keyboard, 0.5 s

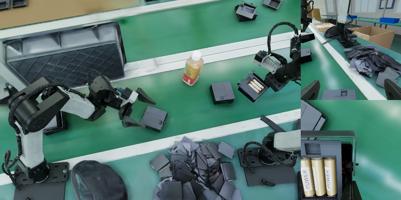R 434 781 440, -15 96 22, 75 -3 66, 2. L -26 759 307, 92 3 -39, -39 -4 -92, 93. Camera 884, -2 90 43, 100 2 0

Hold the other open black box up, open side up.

R> a50 r17 s32 i1 q4 j1 x2 L> d7 s8 e5 l1
